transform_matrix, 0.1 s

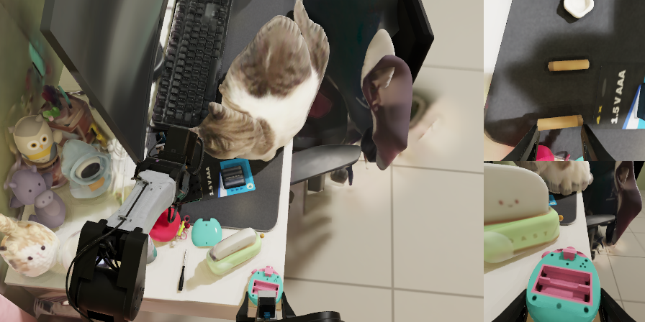R 158 -51 13, 95 -11 -30, -12 -99 0, 69. L 396 106 40, 29 0 -96, 11 -99 4, 44. Camera -115 27 1219, 43 -5 -90, -11 -99 0
right matrix: 0.302 -0.118 0.946 0.158 -0.038 -0.993 -0.112 -0.051 0.953 -0.002 -0.304 0.013; gripper: 0.069
left matrix: 0.950 0.112 0.291 0.396 0.119 -0.993 -0.005 0.106 0.289 0.039 -0.957 0.040; gripper: 0.044

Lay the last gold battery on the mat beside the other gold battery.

right matrix: 0.302 -0.118 0.946 0.158 -0.037 -0.993 -0.112 -0.051 0.952 -0.001 -0.305 0.013; gripper: 0.063
left matrix: 0.944 0.077 0.322 0.416 0.097 -0.994 -0.046 0.099 0.316 0.075 -0.946 0.029; gripper: 0.041
